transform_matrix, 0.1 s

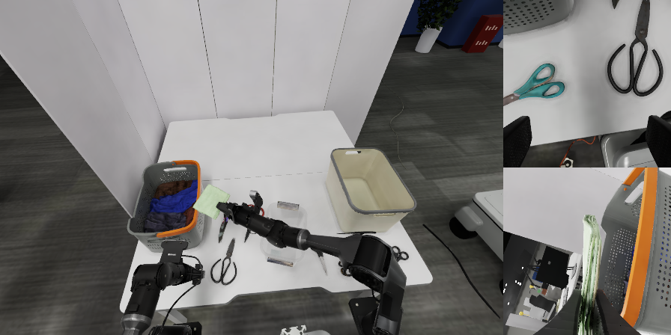R 348 160 282, 57 82 -8, 19 -23 -95, 7. L 171 287 188, 36 -6 -93, -14 -99 1, 90. Camera -94 70 936, 69 -3 -73, -7 -100 -3
right matrix: 0.800 0.188 0.570 0.348 -0.528 -0.230 0.818 0.160 0.284 -0.955 -0.085 0.282; gripper: 0.007
left matrix: 0.923 -0.142 0.357 0.171 -0.128 -0.990 -0.063 0.287 0.362 0.013 -0.932 0.188; gripper: 0.090

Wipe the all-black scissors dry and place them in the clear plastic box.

right matrix: 0.792 0.246 0.559 0.351 -0.501 -0.264 0.825 0.133 0.351 -0.933 -0.085 0.298; gripper: 0.000
left matrix: 0.942 -0.165 0.293 0.189 -0.150 -0.986 -0.074 0.271 0.301 0.025 -0.953 0.177; gripper: 0.078
